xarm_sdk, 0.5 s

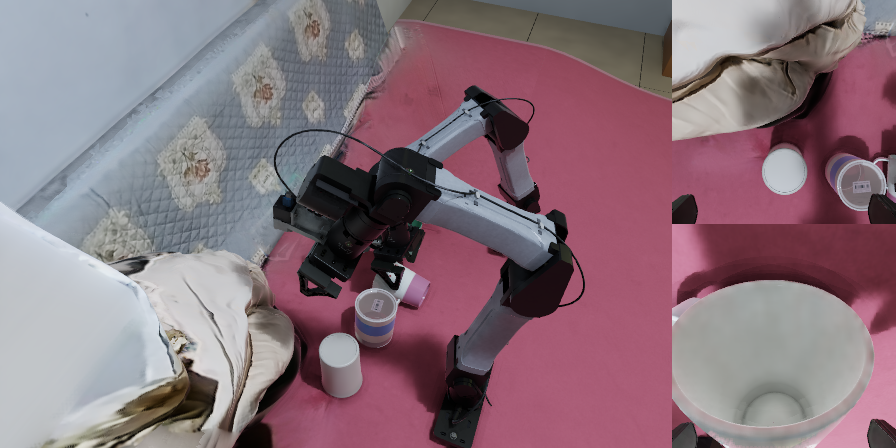R 198 45 94, -28 9 -96, -8 -99 -7, 91. L 275 301 357, 46 1 -89, 2 -100 0, 92. Camera 31 801 1047, 27 -63 -73, -92 -40 0
right.set_servo_cartesian([198.0, 45.3, 93.8, -175.7, 16.4, -3.2])
right.set_gripper_position(837)
left.set_servo_cartesian([274.7, 300.5, 357.3, -179.8, -27.6, 1.2])
left.set_gripper_position(849)

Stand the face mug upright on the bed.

right.set_servo_cartesian([192.1, 49.8, 71.8, -175.9, 16.9, -4.7])
right.set_gripper_position(850)
left.set_servo_cartesian([274.7, 300.5, 357.5, -179.8, -27.6, 1.3])
left.set_gripper_position(850)
